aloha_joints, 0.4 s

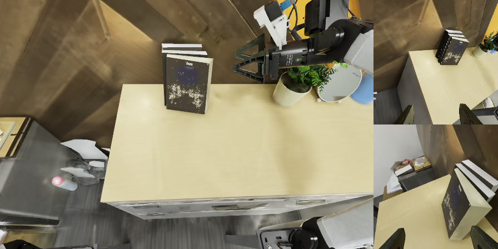R joints 0 100 86 -39 -64 -38, 406 -163 261, 27 90 -35, 92 -35 -19, 75. L joints 40 78 92 -89 61 43, 269 346 346, 66 -59 -46, -40 -80 44, 52. Camera 47 3 558, 51 -7 -85, -7 -100 4
[0.703, 1.354, 1.598, -1.550, 1.069, 0.747, 0.57, -0.006, 1.739, 1.497, -0.684, -1.117, -0.671, 0.81]

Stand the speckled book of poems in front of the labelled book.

[0.703, 1.354, 1.598, -1.550, 1.069, 0.747, 0.56, -0.001, 1.688, 1.438, -0.646, -1.080, -0.572, 0.81]
